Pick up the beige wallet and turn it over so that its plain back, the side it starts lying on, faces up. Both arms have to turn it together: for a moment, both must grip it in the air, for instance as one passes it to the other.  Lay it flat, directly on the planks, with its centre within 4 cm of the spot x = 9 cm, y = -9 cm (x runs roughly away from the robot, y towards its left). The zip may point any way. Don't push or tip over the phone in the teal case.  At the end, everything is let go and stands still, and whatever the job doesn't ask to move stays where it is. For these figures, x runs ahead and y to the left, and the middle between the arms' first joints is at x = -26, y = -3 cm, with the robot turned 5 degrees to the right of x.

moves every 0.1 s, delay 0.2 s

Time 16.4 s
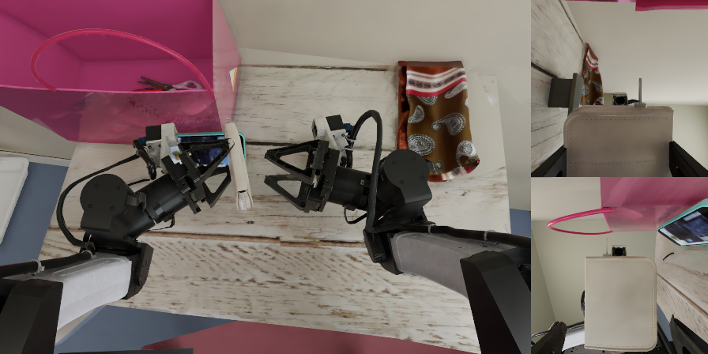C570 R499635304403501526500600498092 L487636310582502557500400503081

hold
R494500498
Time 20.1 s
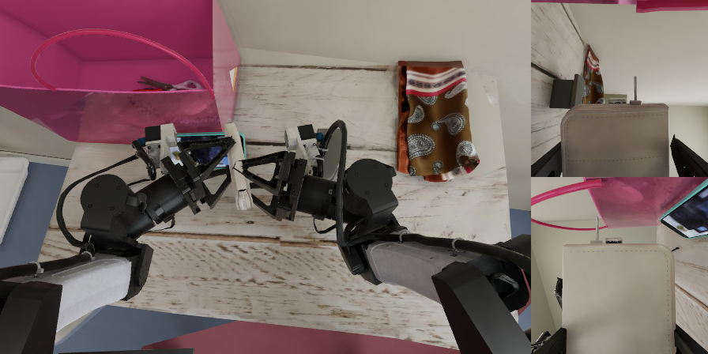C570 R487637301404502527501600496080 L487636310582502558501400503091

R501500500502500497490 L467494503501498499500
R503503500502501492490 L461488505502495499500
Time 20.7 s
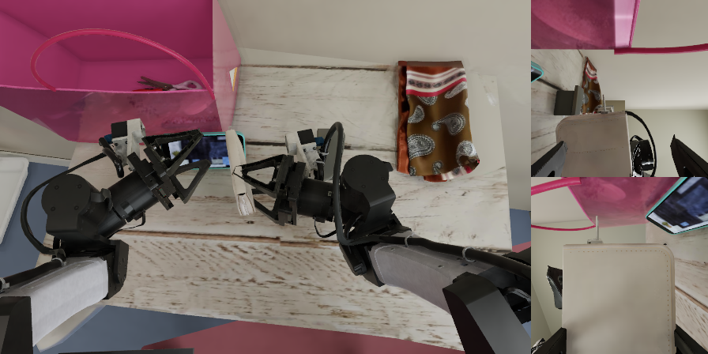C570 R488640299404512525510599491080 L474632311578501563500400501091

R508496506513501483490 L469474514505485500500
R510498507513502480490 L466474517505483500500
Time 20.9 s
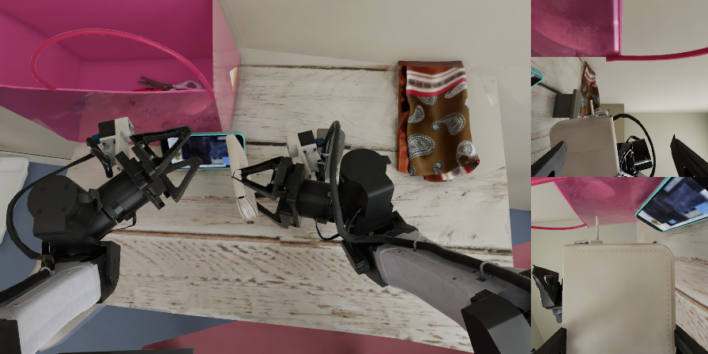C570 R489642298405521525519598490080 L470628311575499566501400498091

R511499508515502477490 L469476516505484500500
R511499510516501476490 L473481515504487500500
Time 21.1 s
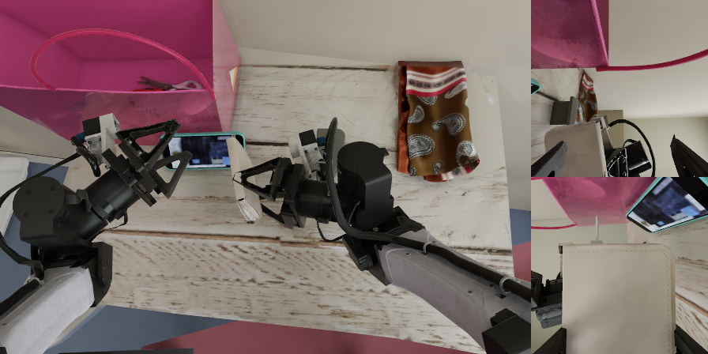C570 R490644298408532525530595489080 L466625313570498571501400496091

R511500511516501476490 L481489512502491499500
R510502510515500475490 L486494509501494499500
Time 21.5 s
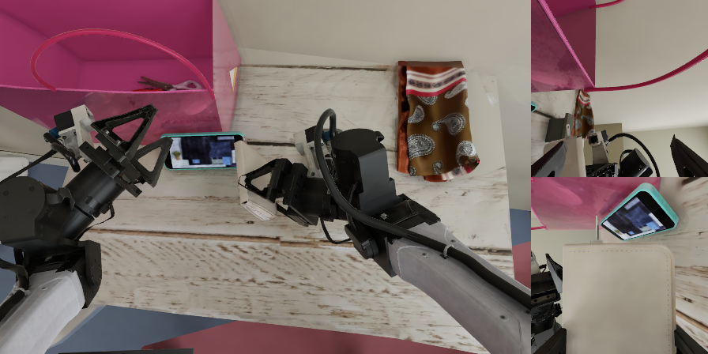C570 R494648299420553528553584494080 L462621315564496577502400493091

R512503509513500474490 L492497506500496499500
R512503509512501474490 L492499506499497499500
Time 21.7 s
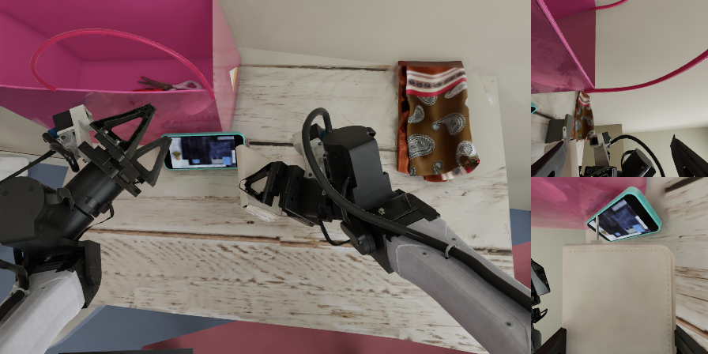C570 R496650299429565529567574498080 L461620315563495577502400492091

R513504509511501473490 L493499506
R514505509510502473490 L496500504
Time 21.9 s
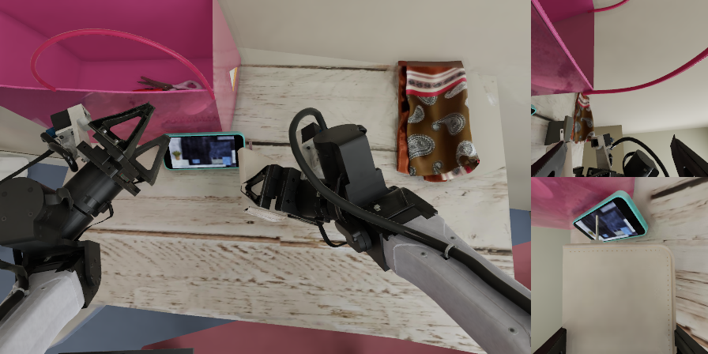C570 R498652299438572531576565501080 L460620316562495578502400492091

R515507510509502472490 L498502503
R516511510507503472490 L499503502
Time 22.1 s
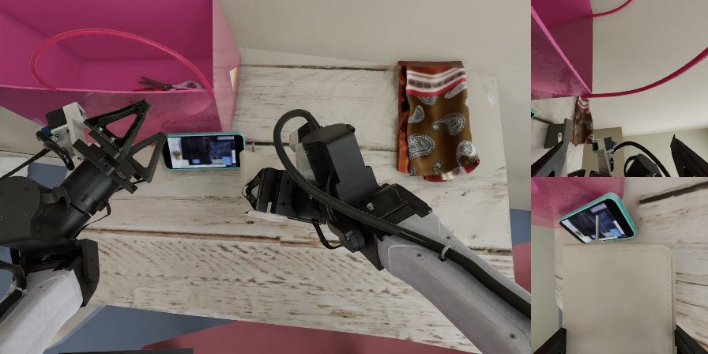C570 R499652299445577533582557503080 L460619316562494579502400491091

R517515509506503471490 L500503501
R518520508505503471490 L500502501
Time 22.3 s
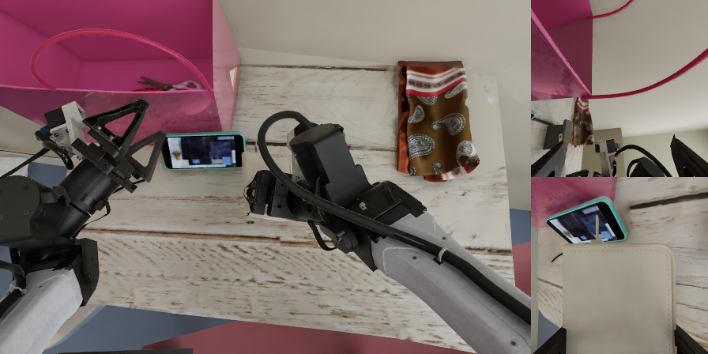C570 R500652299455582536589546505080 L459619316561495579502400492091

R518523507505503471490
R518525508505503471490
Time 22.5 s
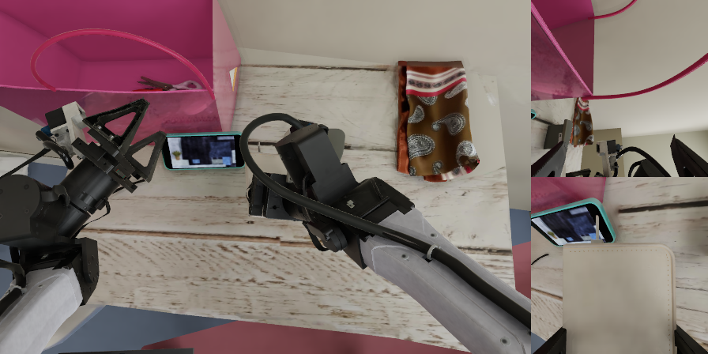C570 R502656299470587538595530505080 L459620316561495579501400493091

R518528507505503473490
R518529507504503477490
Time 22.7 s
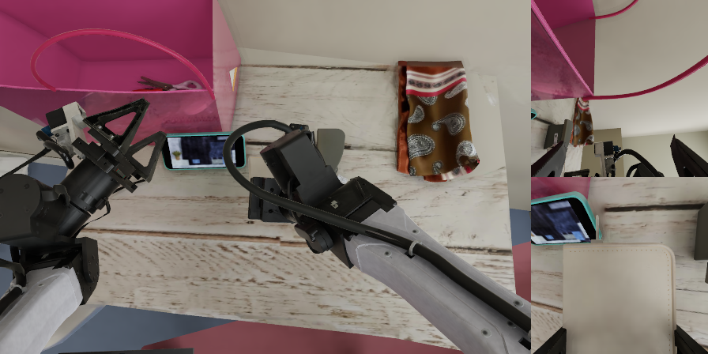C570 R504660300481590540598518505080 L459620316561495579501400493091

R515522505503503483490
R512520504502503488490
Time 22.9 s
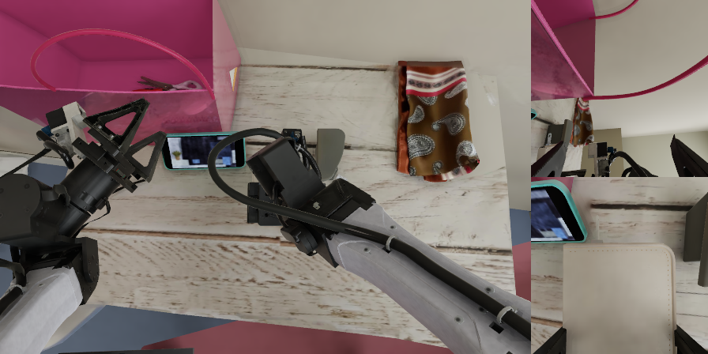C570 R505663300489590542599510505080 L459620317561495579501400493091

R509520503502502492490
R508522501501501493490
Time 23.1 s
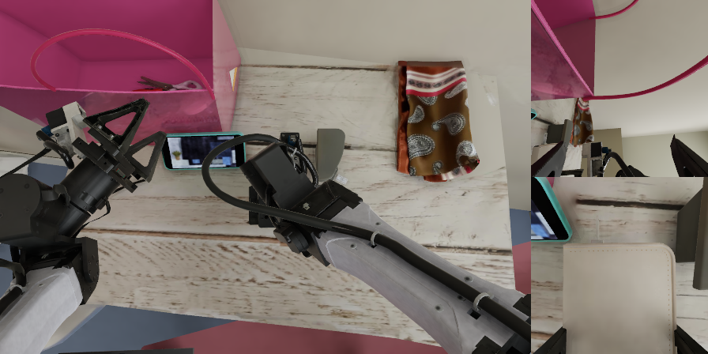C570 R506665301494590543600505504080 L459620317561495579501400493091

R510525496499501493490
R511524493497501493490
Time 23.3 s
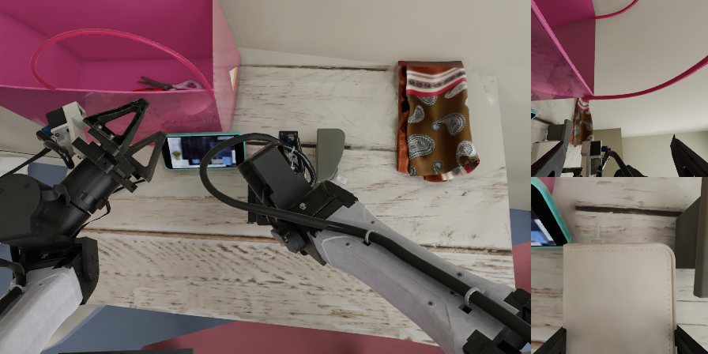C570 R506665303494589546600505504080 L459620317561495579501400493091

R510523493497500493490
R509522494498500494490
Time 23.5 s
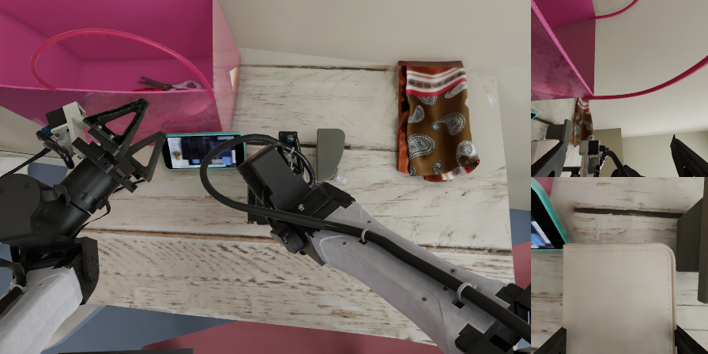C570 R506667303495589546600504503080 L459620317561495579501400493091

R510523493498500494490
R511525492497501494490
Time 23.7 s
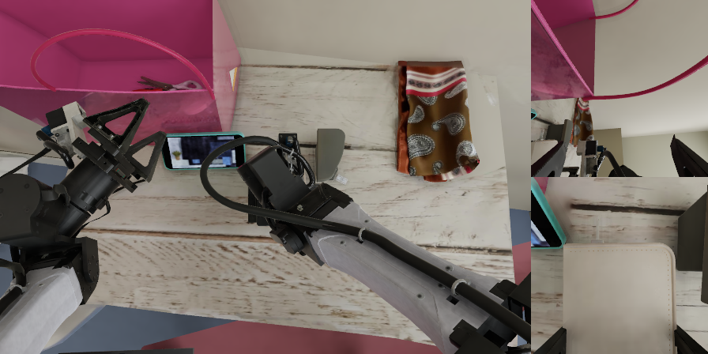C570 R506668303495589546600504504080 L459620317561495579501400493091

R510524492497501494490
R510520493497501494490
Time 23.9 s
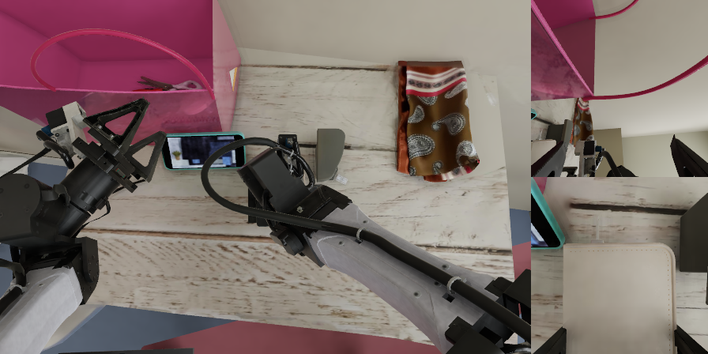C570 R506669303495589546600504504080 L459620317561495579501400493091

R510517493497501494490
R509515493498501495490
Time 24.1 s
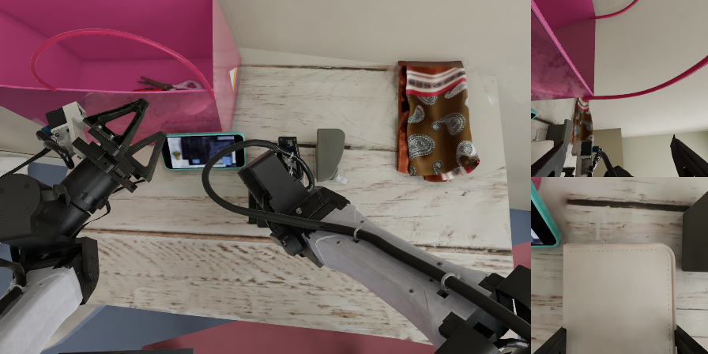C570 R506671303495589546600503504081 L459620317561495579501400493091

R509515493498501495490
R509515493497501494490
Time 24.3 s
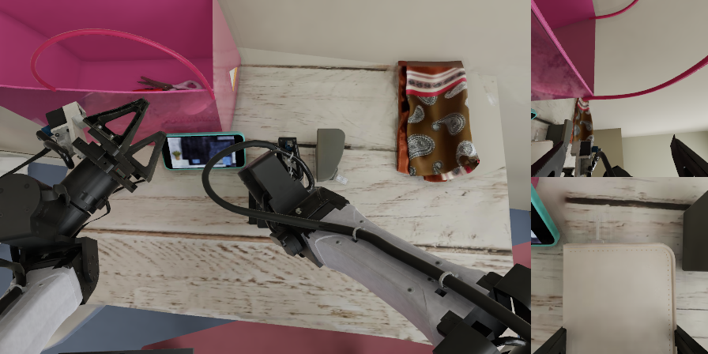C570 R506671303495589546600503504081 L459620317561495579501400493091

R508513494498500495490
R506507496499500497490
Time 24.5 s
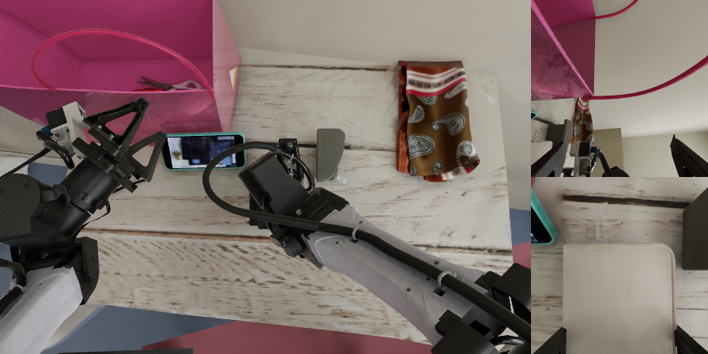C570 R507673302497589545600502503081 L459620317561495579501400493091

R504503498
hold
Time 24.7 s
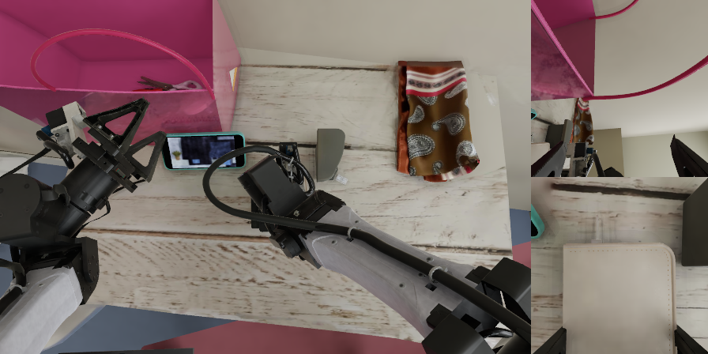C570 R508675301499590544600499503081 L459620317561495579501400493091

hold
hold
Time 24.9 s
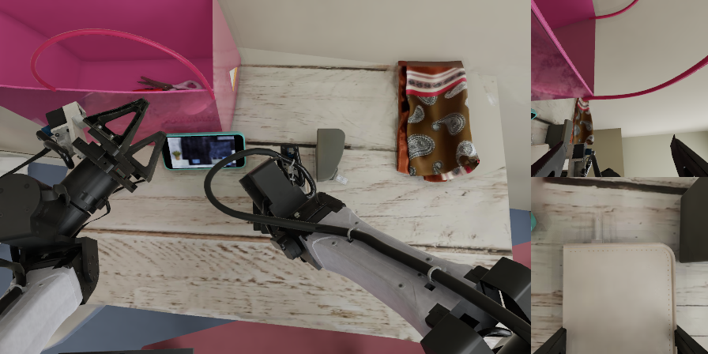C570 R509675301500590544600499503081 L459620317561495579501400493091

R499501501
R499502501
R499504500
R500506500
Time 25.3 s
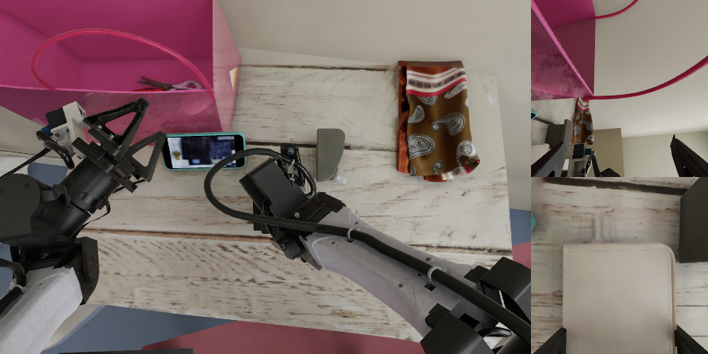C570 R509675301500590544600499503081 L459620317561495579501400493091

R501505499499500500514
R501504499499500500512
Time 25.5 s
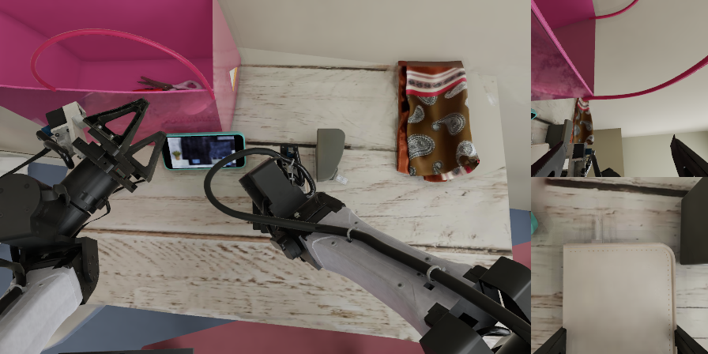C570 R508675301499589545600499503081 L459620317561495579501400493091

R500502499499500500509
R500502499
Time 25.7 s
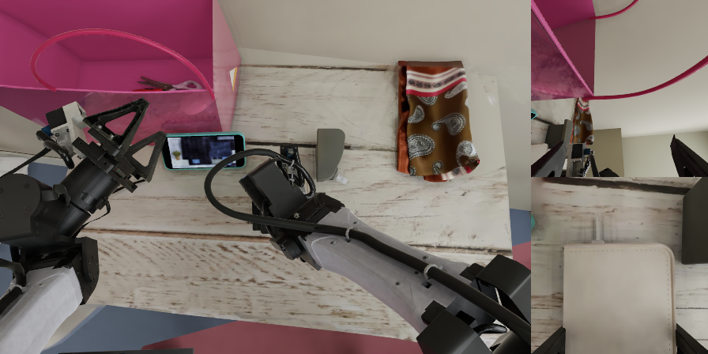C570 R508675301500590545600499503091 L459620317561495579501400493091

R500502499
R500502499
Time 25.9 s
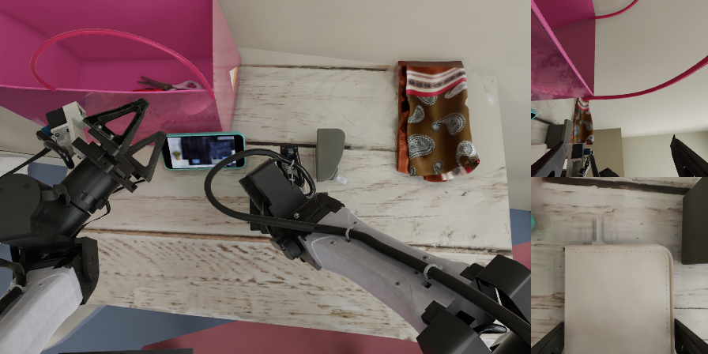C570 R508675301500590545600499503091 L459620317561495579501400493091

R500493499
R500485499
R499472498
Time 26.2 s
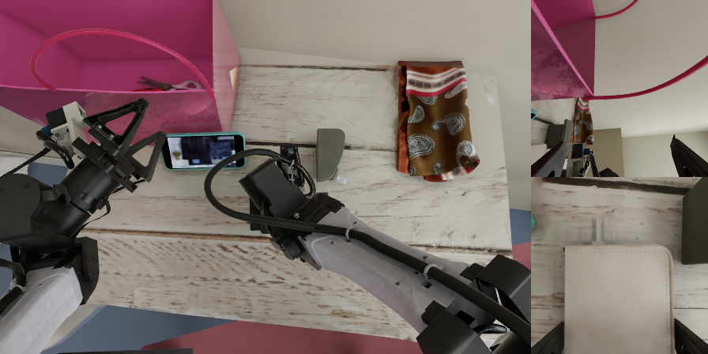C570 R509676301500590544600498503091 L459620317561495579501400493091

R495458500502500502500
R492442494505500504500
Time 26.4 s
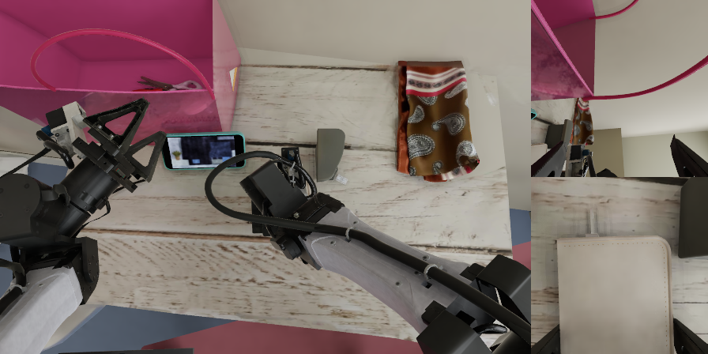C570 R511676299503592540600495503091 L459620317561495579501400493091

R490432489507500506500
R490434486507501506500
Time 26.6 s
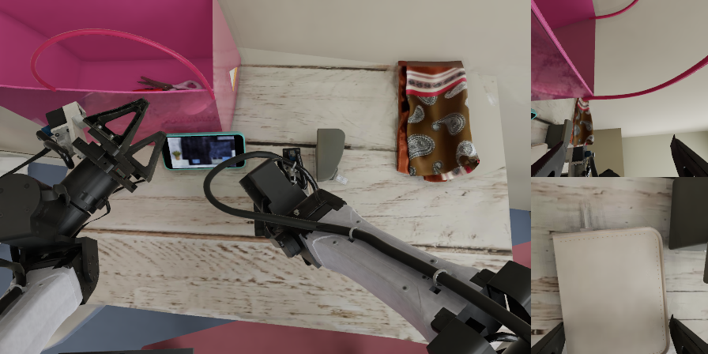C570 R511671297505592538600493505091 L459620317561495579501400493091

R492441488507502506500
R493454492506503506500
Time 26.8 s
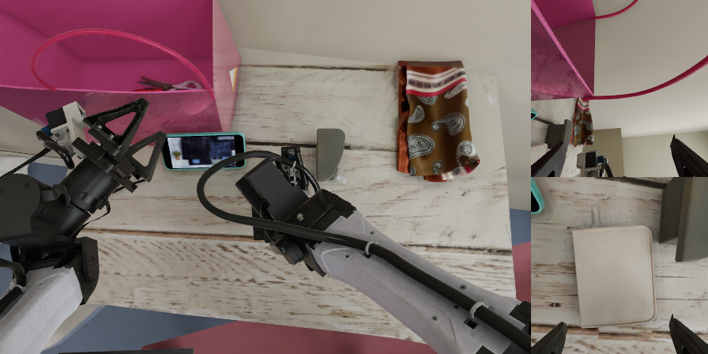C570 R510662293503592540600494506091 L459620317561495579501400493091

R495463494505503505500
R495472499505503505500
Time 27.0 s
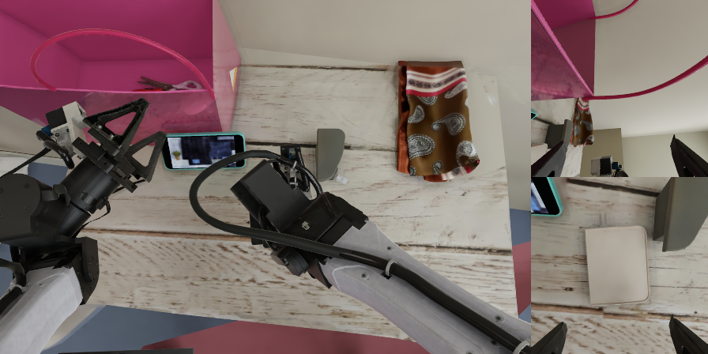C570 R510655290503591541600494506091 L459620317561495579501400493091

R495477502505503505500
R496480503504503505500
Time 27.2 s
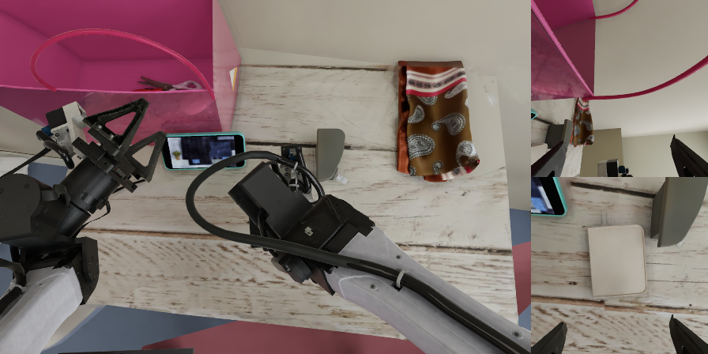C570 R510654289503591541600494506091 L459620317561495579501400493091

R496481503504502505500
R496481504504502505500
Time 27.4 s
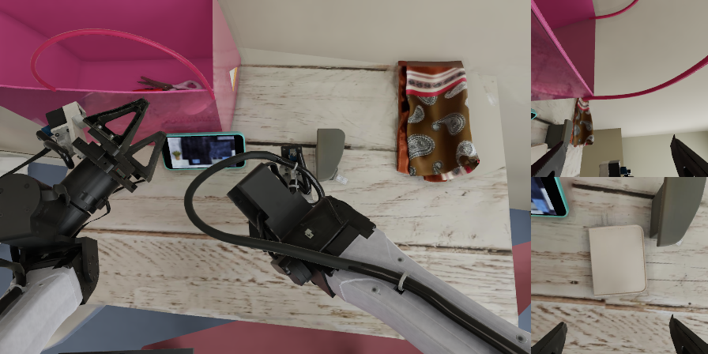C570 R510654289503591541600494505091 L459620317561495579501400493091

R496481503504502505500
R497484503503502504500
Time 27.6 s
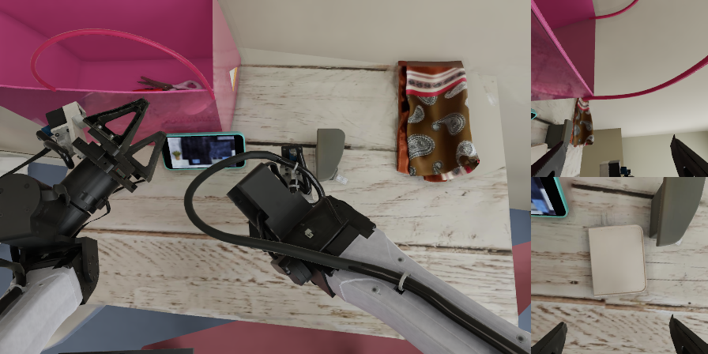C570 R510653289502591542600495505091 L459620317561495579501400493091

R498491501502501502500
R499498500
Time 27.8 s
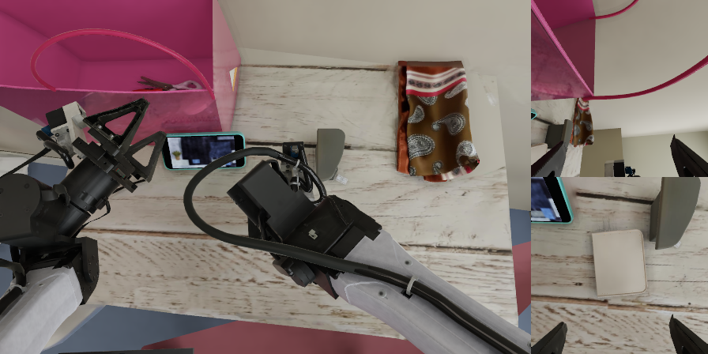C570 R509649290500590544600498504091 L459620317561495579501400493091

hold
hold
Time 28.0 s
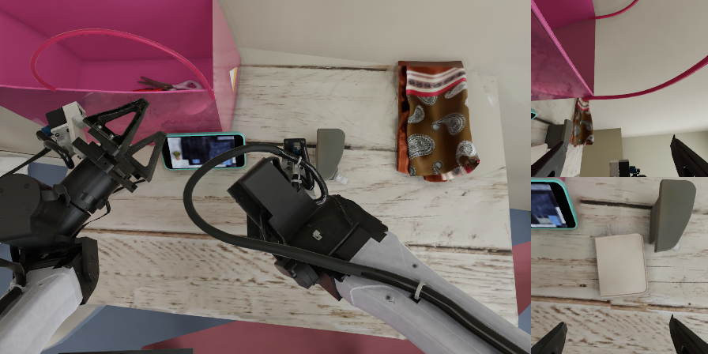C570 R509649290500590544600499503091 L459620317561495579501400493091

hold
hold
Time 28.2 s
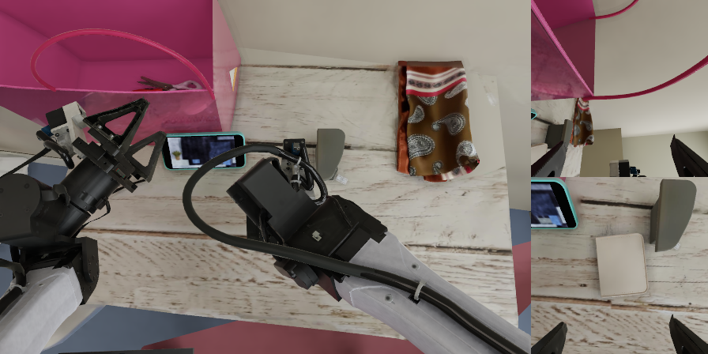C570 R509649290500590545600499503091 L459620317561495579501400493091

hold
hold
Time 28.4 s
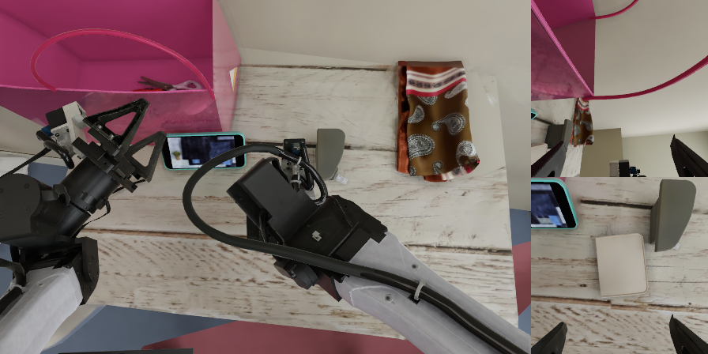C570 R509649290500590545600499503091 L459620317561495579501400493091

hold
hold
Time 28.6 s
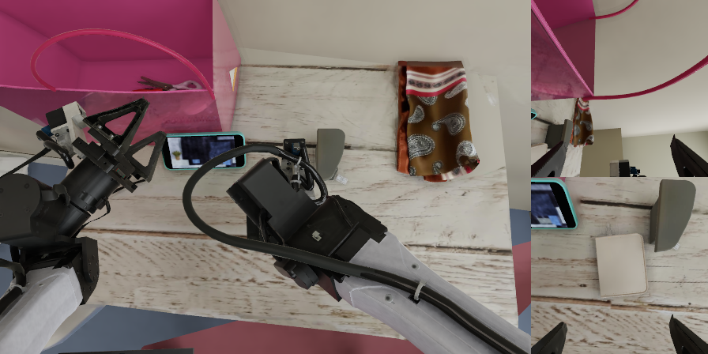C570 R509649290500590545600499503091 L459620317561495579501400493091

hold
hold
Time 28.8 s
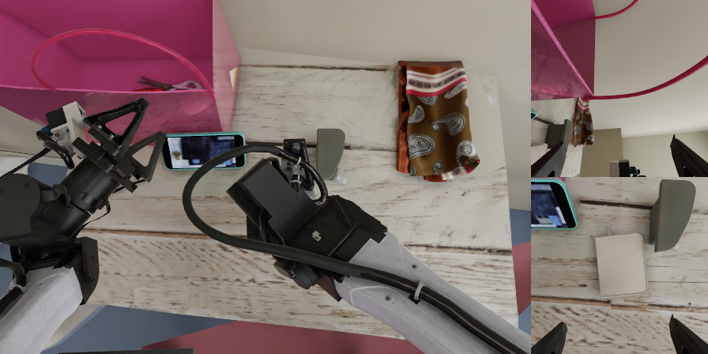C570 R509649290500589545600499503091 L459620317561495579501400493091

hold
hold
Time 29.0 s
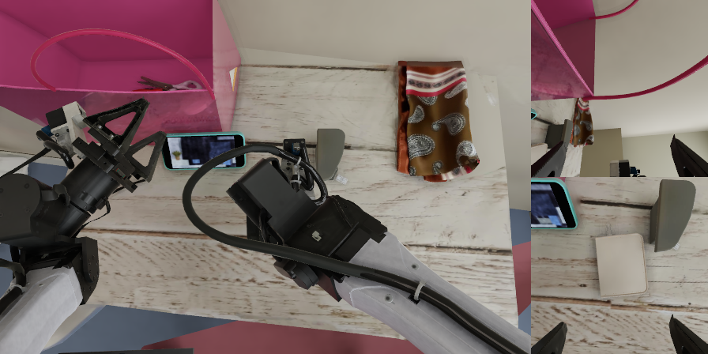C570 R509649290500589545600499503091 L459620317561495579501400493091

hold
hold
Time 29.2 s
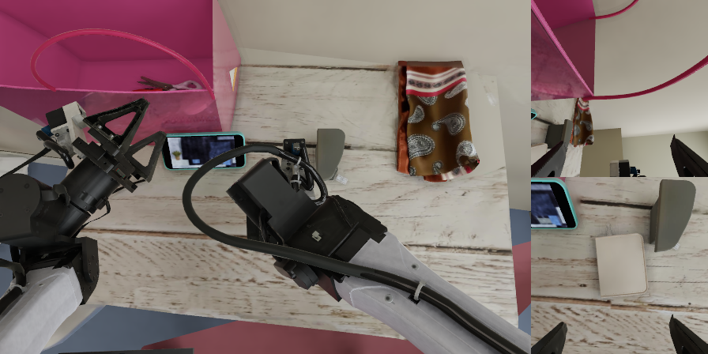C570 R509649290500589545600499503091 L459620317561495579501400493091

done
